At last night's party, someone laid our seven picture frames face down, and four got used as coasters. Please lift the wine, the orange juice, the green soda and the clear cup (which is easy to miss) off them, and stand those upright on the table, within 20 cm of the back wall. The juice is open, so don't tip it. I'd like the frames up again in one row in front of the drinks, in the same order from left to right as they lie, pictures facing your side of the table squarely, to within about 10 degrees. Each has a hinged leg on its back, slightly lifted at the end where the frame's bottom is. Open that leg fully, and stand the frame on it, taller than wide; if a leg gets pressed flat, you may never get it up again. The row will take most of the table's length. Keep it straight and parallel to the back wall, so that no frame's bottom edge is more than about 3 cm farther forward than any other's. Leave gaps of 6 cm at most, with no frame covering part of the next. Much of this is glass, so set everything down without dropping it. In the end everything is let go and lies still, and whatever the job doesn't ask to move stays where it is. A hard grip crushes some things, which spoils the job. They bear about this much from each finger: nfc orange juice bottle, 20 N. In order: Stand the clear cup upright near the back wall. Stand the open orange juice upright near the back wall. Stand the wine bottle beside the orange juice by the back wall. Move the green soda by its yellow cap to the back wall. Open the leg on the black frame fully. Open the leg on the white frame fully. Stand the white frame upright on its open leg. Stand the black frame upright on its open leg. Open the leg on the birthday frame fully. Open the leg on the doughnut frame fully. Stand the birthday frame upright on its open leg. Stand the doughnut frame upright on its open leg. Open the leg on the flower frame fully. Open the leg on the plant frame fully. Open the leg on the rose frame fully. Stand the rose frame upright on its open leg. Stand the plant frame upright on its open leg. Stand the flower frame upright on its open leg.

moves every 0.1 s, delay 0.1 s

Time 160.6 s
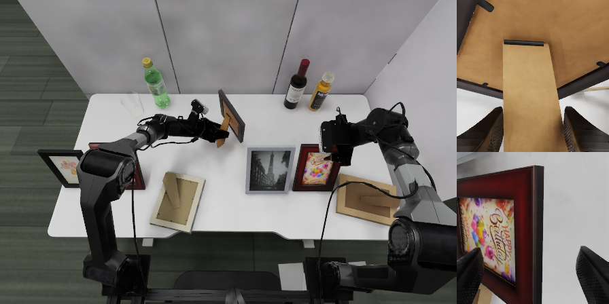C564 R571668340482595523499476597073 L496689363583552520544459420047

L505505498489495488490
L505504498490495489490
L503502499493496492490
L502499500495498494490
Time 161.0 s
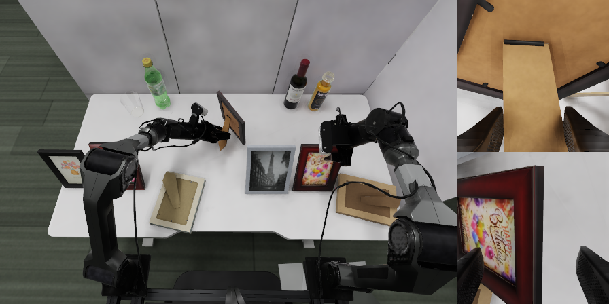C564 R571668340482595523499476597073 L497691362586548519545450426047

L501498501496499495490
L501498501497499495490
L502498501497499495490
L501498501498499496490
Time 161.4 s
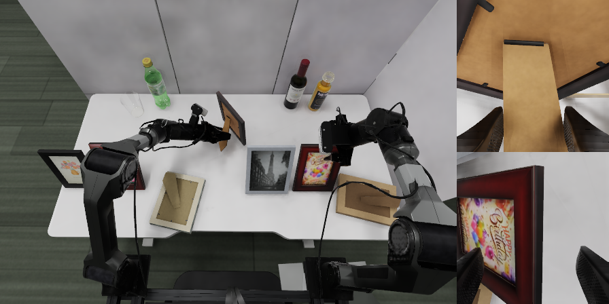C564 R571668340482595523499476597073 L497691362587546518544447427047

L500498502499499497490
L499498502
hold
hold
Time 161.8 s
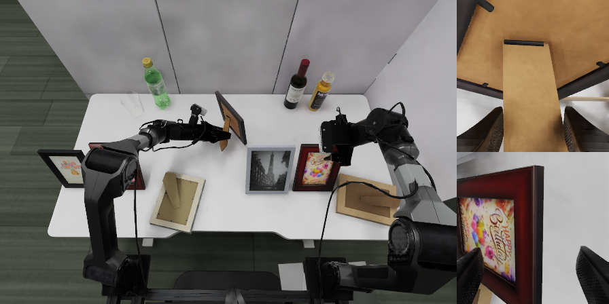C564 R571668340482595523499476597073 L497690362588544519543445429047

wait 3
L501507500
L501514501500499501490
L501517501
L500518500
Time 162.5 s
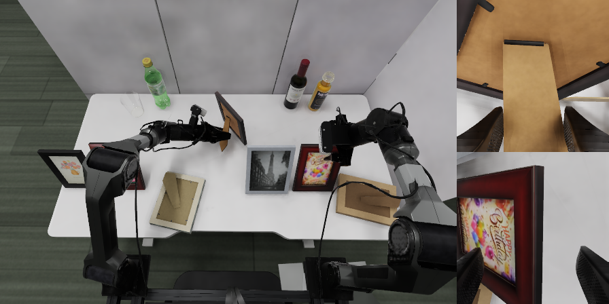C564 R571668340482595523499476597073 L497693362588544519543444429047

L499513500
L499511500
L498510499500501501490
L496510497500502501490
